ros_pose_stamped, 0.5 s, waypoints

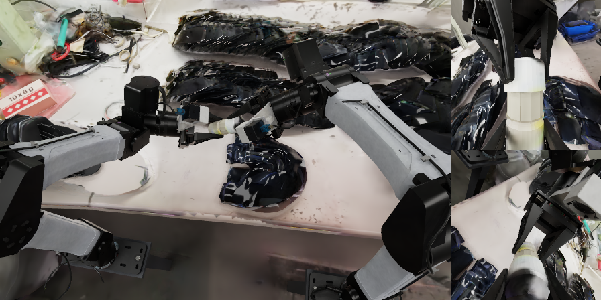R 302 15 214, -16 82 -55, 61 52 60, 39. L 309 60 174, 20 -95 -26, -95 -12 -28, 37. Camera -7 -20 750, 41 9 -91, 16 -99 -2
right_pose: {position: {x: 0.3024, y: 0.0151, z: 0.2143}, orientation: {x: -0.249, y: -0.843, z: -0.422, w: 0.220}}
right_gripper: {position: 0.0386}
left_pose: {position: {x: 0.3087, y: 0.0601, z: 0.1742}, orientation: {x: 0.535, y: -0.586, z: 0.524, w: 0.311}}
left_gripper: {position: 0.0372}

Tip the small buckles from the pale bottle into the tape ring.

right_pose: {position: {x: 0.3063, y: -0.0008, z: 0.2256}, orientation: {x: -0.258, y: -0.845, z: -0.418, w: 0.210}}
right_gripper: {position: 0.0000}
left_pose: {position: {x: 0.3097, y: 0.0617, z: 0.1727}, orientation: {x: 0.538, y: -0.583, z: 0.524, w: 0.310}}
left_gripper: {position: 0.0000}
